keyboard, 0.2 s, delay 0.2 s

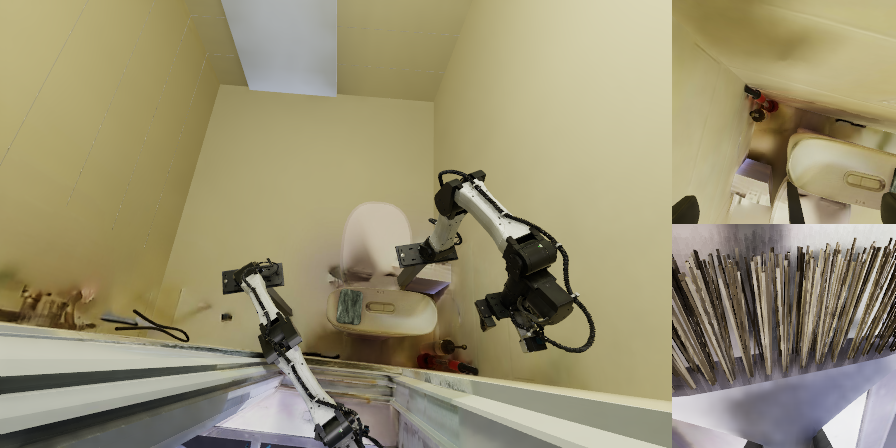R -34 1161 -175, -19 97 -12, -22 -16 -96, 21. L 410 870 77, 6 88 -47, -99 -2 -16, 94. Camera 1189, 0 93 36, 100 0 0

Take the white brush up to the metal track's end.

R> d29 r8 w3 k4 q2 l11 x21
